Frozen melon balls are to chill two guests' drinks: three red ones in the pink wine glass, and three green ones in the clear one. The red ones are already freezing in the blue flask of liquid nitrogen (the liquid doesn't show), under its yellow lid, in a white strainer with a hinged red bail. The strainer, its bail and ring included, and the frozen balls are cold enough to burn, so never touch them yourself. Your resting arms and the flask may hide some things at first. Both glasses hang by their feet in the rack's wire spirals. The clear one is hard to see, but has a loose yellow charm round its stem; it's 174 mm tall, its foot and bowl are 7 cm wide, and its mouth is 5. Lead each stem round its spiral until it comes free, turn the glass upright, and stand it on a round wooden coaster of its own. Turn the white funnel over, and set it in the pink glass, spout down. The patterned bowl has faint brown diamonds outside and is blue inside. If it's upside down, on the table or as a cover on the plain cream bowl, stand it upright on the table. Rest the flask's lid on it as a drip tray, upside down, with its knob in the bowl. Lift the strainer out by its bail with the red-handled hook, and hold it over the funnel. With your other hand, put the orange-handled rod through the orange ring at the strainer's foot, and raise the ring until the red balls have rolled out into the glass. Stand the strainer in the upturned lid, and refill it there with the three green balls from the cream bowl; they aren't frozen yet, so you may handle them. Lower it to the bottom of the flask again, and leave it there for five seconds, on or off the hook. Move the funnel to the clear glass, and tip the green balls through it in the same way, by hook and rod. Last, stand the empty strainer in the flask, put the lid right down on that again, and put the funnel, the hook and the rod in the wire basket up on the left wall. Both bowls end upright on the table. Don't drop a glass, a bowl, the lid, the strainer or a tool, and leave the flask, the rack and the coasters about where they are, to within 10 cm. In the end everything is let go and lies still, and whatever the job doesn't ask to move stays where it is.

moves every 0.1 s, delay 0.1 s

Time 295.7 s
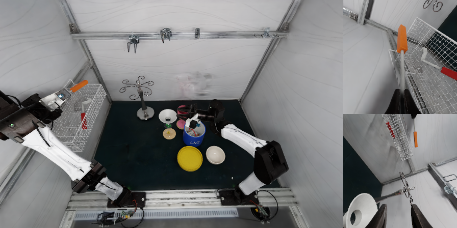C550 R511639373401499515507407537035 L387601357487538592549583473006

hold
R503501503493500499500 L503503500501495488495
R506503506486501499500 L505506501502490477495
R510507509475503498500 L507510500503481459494
R514511511466504498500 L510508498505475448494
R515514511459504498500 L514507497506471440494
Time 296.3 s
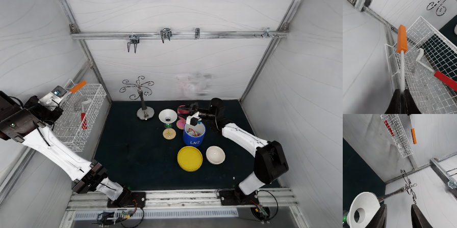C550 R514640376402502517507414551035 L386605357485542590576563483006

R516513510456505498500 L514507496506468436494
R517513507455505499500 L513509496506467433494
R517515505454506499500 L513514496505467431494
R518516503454506500505 L512523496502471441494
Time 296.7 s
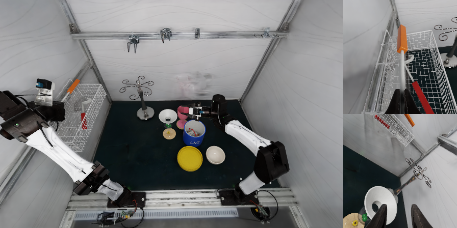C550 R519642380403511522511440579035 L389608357484546587599507514006

R518514501454507500505 L512531496499477453494
R518512500454508501500 L511531497496485470494
R518511498455508502500 L508525498496492485494
R519510496455509502500 L505510499498496496494
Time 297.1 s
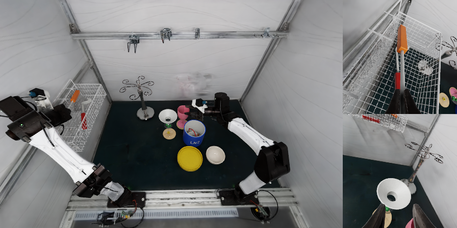C550 R524646383405521524519477595040 L391619356488556582588468534006

R519509495455509503500 L505502499
R519507493456509503500 L505494500502500503494
R519506491456510504500 L506493500502501504495
R519506489456510504500 L506494500502502504495
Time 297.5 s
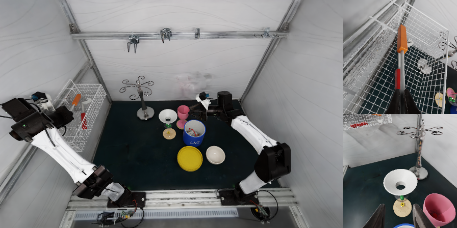C550 R531648384408529525530517594040 L391621356487557581587466537006

R519505488456511504500 L505495500501502504495
R518502486457511505505 L504500500501502503494
R518501485457511505505 L503506500501501503494
R518501483457512506500 L501515500
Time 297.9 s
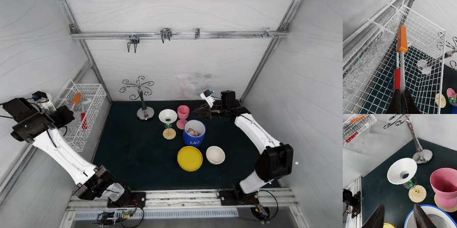C550 R536650383410536524540549577043 L392620356487556582587468536006

R518499482458512506500 L500519501
R517499481458513506500 L498516502
R516497480458513506500 L497513503501501503494
R516495479459514506500 L497506502501501503494
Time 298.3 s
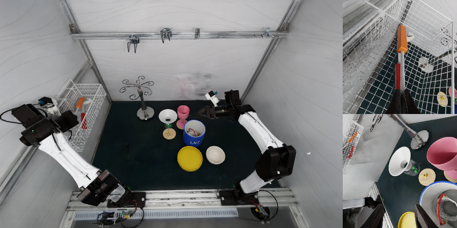C550 R542651381412542522547576545045 L393627355487557582587467536006

R516495477459514507500 L498504502
R515494476459514507500 L499503501500501501514
R515493475459514507500 L499503500499501500514
R514489474460515507505 L499503500499501500516
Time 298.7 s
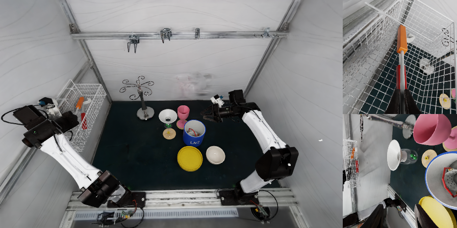C550 R548651377414547519548588499045 L392627356486555582588469536018

R513489474460515507505 L501503500499501499505
R511491475464514507500 L500503500
R509491476468512506500 L500503500
R505492480478507505500 L499495499500500496500
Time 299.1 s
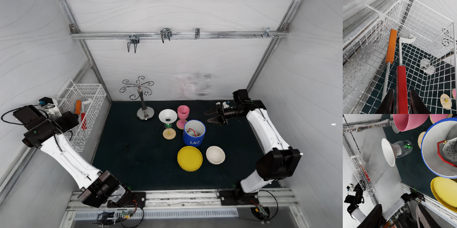C550 R553651372415550515541583461049 L392627356486555582589470535022

R501491484488503504500 L498485498502499493500
R499492488494501504500 L499469499505499494500
R498493490497500504500 L501459499506499495500
R498493491499499503500 L524461496504500497500
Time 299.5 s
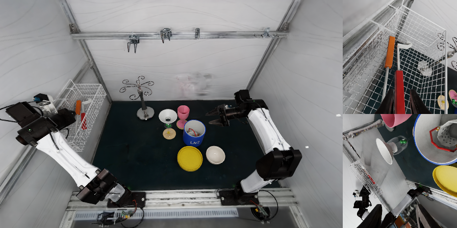C550 R554650370415550514539578451049 L391618356486551585589468533022

R499493492500499503500 L545467494501501498500
R499493492 L541486493498501496500
R499494494 L525495492497499496500
R500497496 L506503492497496496500
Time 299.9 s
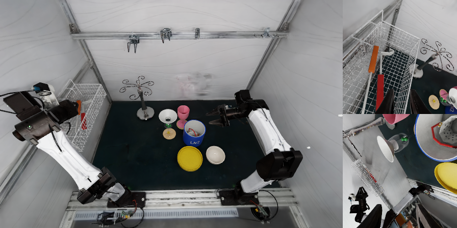C550 R553648369414548513537579452049 L403608356490547588591469527022

R500502499 L498507496496495496500
R500504500 L497506497497496497500
R500504501 L497505498497496497500
R500503501 L497503498498497498500
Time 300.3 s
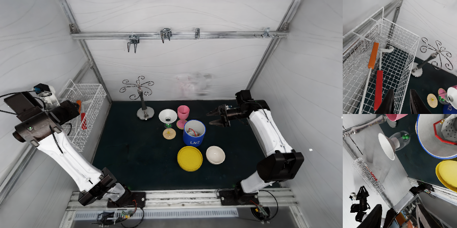C550 R553648368413548513537580452049 L403609355489549586589467530022

R500502501 L498502500
R500502501 L498501500
hold
hold
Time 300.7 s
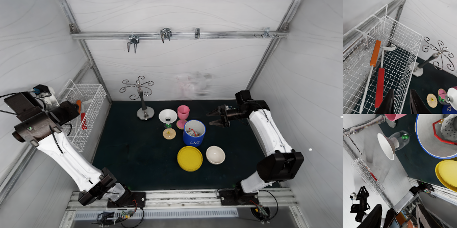C550 R553648368413548513537579451049 L403610354487551585588466533022

hold
hold
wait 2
L523504500497502500500
L545510499494504500500
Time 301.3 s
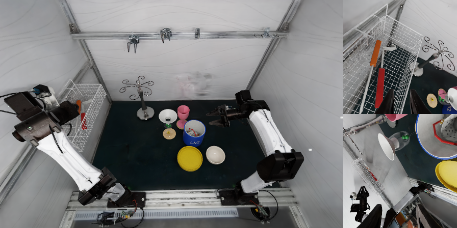C550 R553648368413548513537580452049 L403610355487551585588467533022

L564512496491505500500
L567511489490502502500
L561512487490500503500
L554519489488498504500
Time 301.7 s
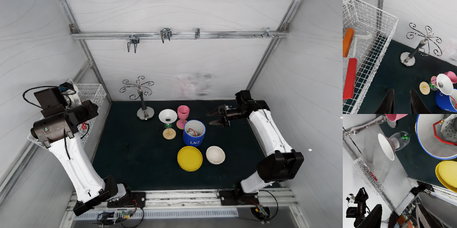C550 R553648368413548513537580452049 L429611355498557582593471522022

L546530491486497504500
L543535492485497505500
L538542492484497506500
L536543491485497507500
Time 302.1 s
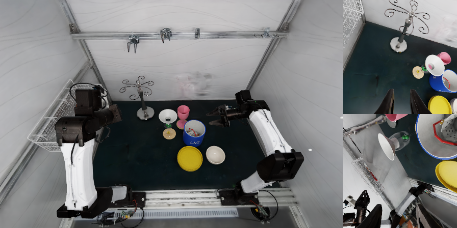C550 R553648368413548513537580452049 L451621353504569573596478515022

L532548490485498507500
L532551489484499506500
L532553489484500506500
L535552489484502505500
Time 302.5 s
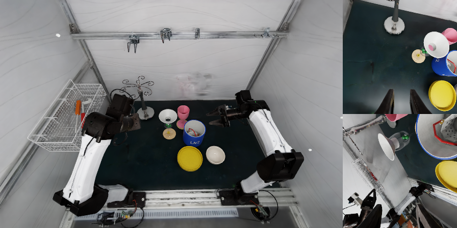C550 R553648368413548513537580452049 L463634350504579561598485513022

L537554491484503506500
L539555492483504506500
L541555492484505505500
L543554493484506504500
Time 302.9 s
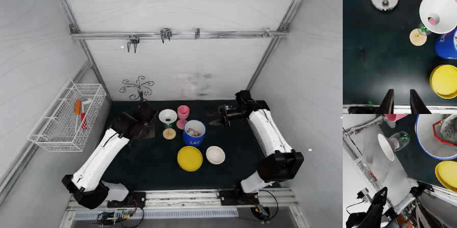C550 R553648368413548513537579452049 L478653346502591542600495506022

L545554491484506503505
L547554491483507503500
L547555489483507503500
L547555488482508503500
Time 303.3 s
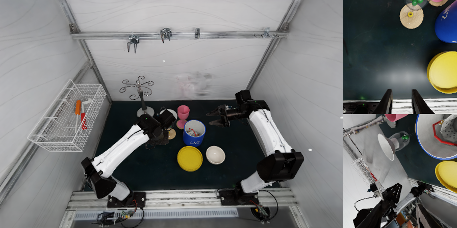C550 R553648368413548513537579452049 L494670344501597526600499498027

L546555487482508503500
L546555486481509503500
L539547487483507502500
L534537488486507501500
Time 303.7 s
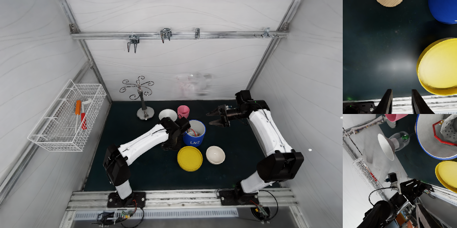C550 R553648368413548513537579452049 L508688342499600507599502489027

L521518491492504500500
L510506493496503500500
L501500494497502500500
L498500496
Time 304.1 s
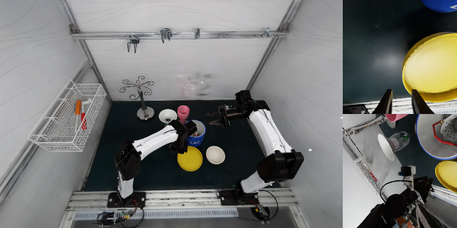C550 R553648368413548513537579452049 L514693340501600502599500486027

L497500496
L497500496
L496500496
L495501497
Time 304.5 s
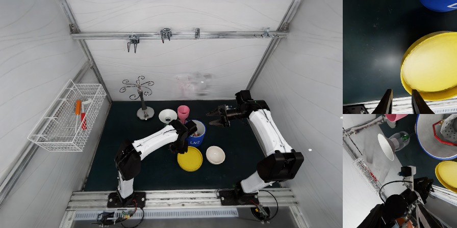C550 R553648368413548513537580452049 L515692340501600501599499486027

L496501497
L497501498
L498501499
hold
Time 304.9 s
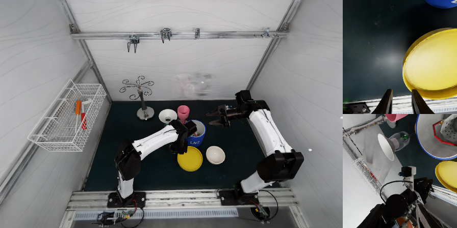C550 R553648368413548513537580452049 L514692339500600500599500485027

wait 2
L502512499
L503524499
L503523499
L503517499
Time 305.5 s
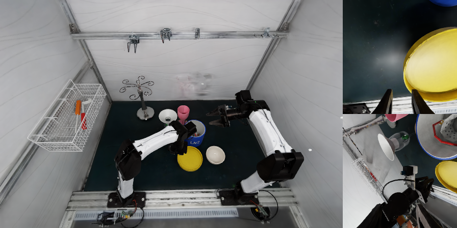C550 R553648368413548513537580452049 L513697339498600499599501485027

L506507501
L504503500
L503503499
L502503499
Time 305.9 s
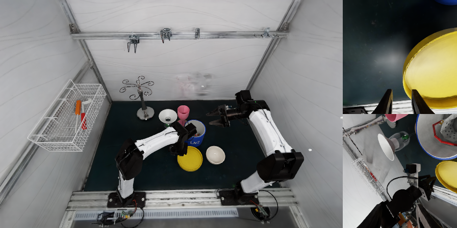C550 R553648368413548513537580452049 L514698339499600499599500485027

L501502499
hold
L500504500
L500508500
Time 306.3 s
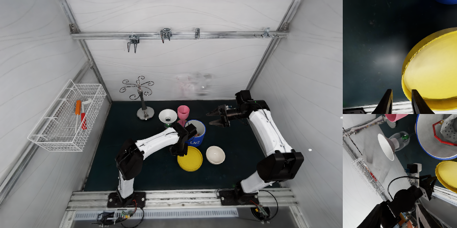C550 R553648368413548513537580452049 L514699339500600500599500484027

L500514500
L501517501
L502516501
L502514502
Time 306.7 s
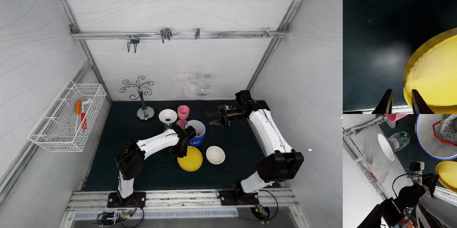C550 R553648368413548513537579452049 L513704338499600499599501485027

L503509502
L502505502
L502503502501499500491
L501502501500499501491
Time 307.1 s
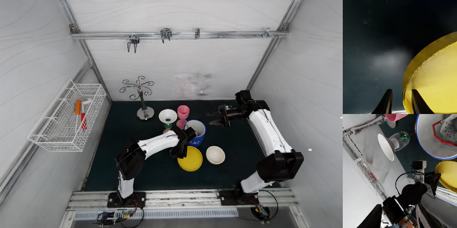C550 R553648368413548513537579452049 L514705339500600500599500485024

L500502500500499501490
L499502501500500501495
hold
hold
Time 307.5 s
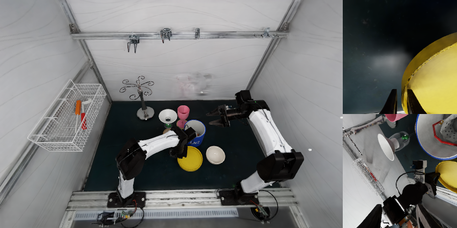C550 R553648368413548513537579452049 L514706339500600500599500485014

hold
hold
L499500501500500501494
L499500501500500500494
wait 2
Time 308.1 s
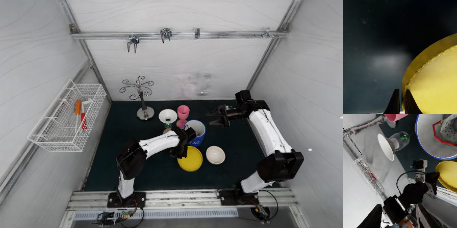C550 R553648368413548513537579452049 L514706339499600500599500485008

hold
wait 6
L500499500501500500495
L500499500501500500495
hold
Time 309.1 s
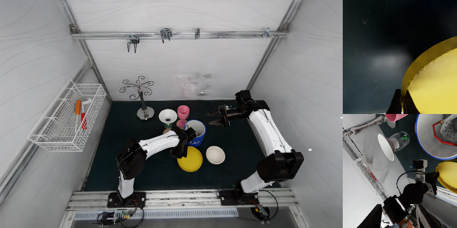C550 R553648368413548513537579452049 L514706339499600500599501485004

hold
hold
L500487500
L501476500
L500461500501500498497
